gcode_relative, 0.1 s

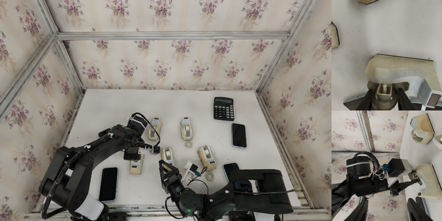R 169 62 158, 87 50 -1, 0 -1 -100, 57. L 271 182 65, 21 -2 -98, -97 8 -21, 36. Camera -135 59 870, 64 -2 -77, -1 -100 1

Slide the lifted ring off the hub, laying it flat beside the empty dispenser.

T1 G91 G1 X1.6 Y-2.0 Z0.1 A0.0 B0.0 C0.0 S57.7
T2 G91 G1 X0.2 Y-2.4 Z9.9 A-1.2 B-0.8 C4.0 S30.4
